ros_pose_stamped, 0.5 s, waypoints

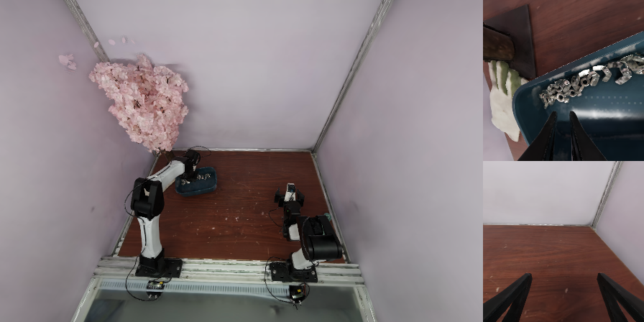R 363 -318 111, 97 -13 -22, -12 -99 7, 93. L 462 260 69, 27 25 -93, -15 -94 -30, 20. Camera -101 -86 930, 63 3 -77, 3 -100 -1
right_pose: {position: {x: 0.3628, y: -0.3178, z: 0.1109}, orientation: {x: 0.782, y: -0.024, z: 0.620, w: 0.066}}
right_gripper: {position: 0.0926}
left_pose: {position: {x: 0.4623, y: 0.2605, z: 0.0691}, orientation: {x: -0.978, y: 0.094, z: -0.127, w: 0.139}}
left_gripper: {position: 0.0200}

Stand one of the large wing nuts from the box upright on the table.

right_pose: {position: {x: 0.3628, y: -0.3178, z: 0.1111}, orientation: {x: 0.782, y: -0.024, z: 0.620, w: 0.066}}
left_pose: {position: {x: 0.4641, y: 0.2681, z: 0.0242}, orientation: {x: -0.980, y: 0.095, z: -0.124, w: 0.127}}
left_gripper: {position: 0.0193}
